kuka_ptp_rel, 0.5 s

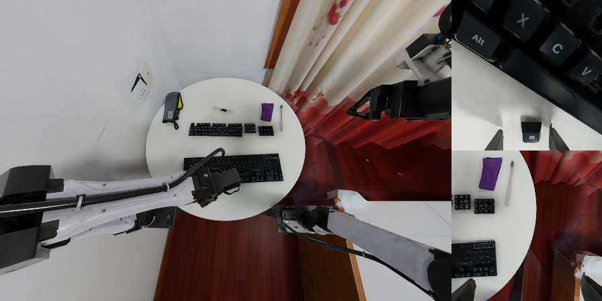R joints -13 78 98 -85 -6 -12, 273 -352 315, 46 2 -89, 2 -100 -1, 92. L joints -69 97 52 -46 1 -110, 90 65 20, -1 1 -100, 65 -76 -1, 38. Camera 54 -3 573, 38 2 -92, 3 -100 -1

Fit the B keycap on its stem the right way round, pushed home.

L: PTP_REL {A1 -0.04, A2 0.22, A3 0.23, A4 0.01, A5 -0.01, A6 -0.03}
L: GRIP(38.4)
